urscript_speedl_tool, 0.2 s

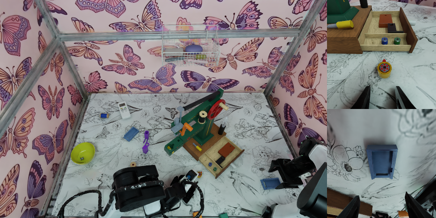R 456 811 281, -26 97 -1, 7 0 -100, 64. L 118 864 297, 68 40 62, 67 3 -74, 38. Camera 880, -1 77 64, 100 2 0

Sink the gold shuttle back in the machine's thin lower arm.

speedl(in_tool([0.000, 0.000, 0.000, 0.00, 0.00, 0.00]), a=5) # right
rq_move(76) # right
speedl(in_tool([0.000, 0.000, 0.000, -0.01, -0.02, -0.01]), a=5) # left
rq_move(150) # left
